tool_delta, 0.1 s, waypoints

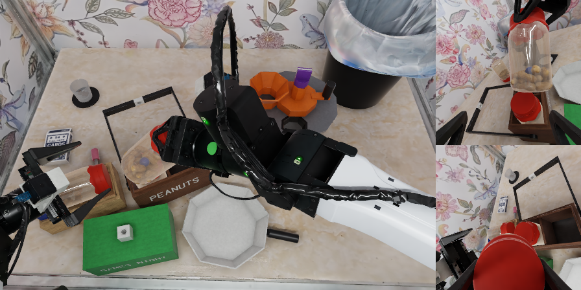R -81 437 267, -69 54 48, 69 70 20, 65. L -238 482 236, 75 15 64, 52 48 -71, 95. Camera 710, -2 86 51, 100 2 0

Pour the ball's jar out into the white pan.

R501497501508512521490 L509516512490514516499
